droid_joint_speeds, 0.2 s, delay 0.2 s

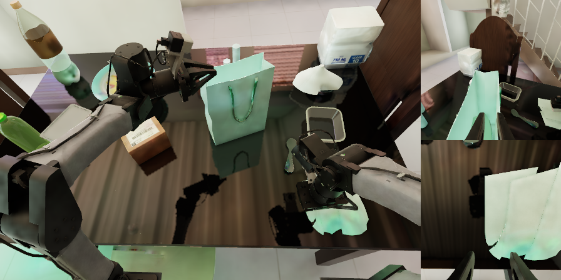R joints 28 82 52 -57 6 22, 213 -209 68, 8 -6 -99, 11 -99 7, 42. L joints -14 104 83 15 53 4, 459 56 321, 38 -92 -8, -92 -38 1, 15. Camera 1 3 704, 55 10 -83, 3 -99 -10

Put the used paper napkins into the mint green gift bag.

[0.03, 0.16, -0.30, 0.47, 0.00, 0.03, 0.54, 0.35, -0.53, -0.41, -0.28, 0.18, 0.11, 0.17]
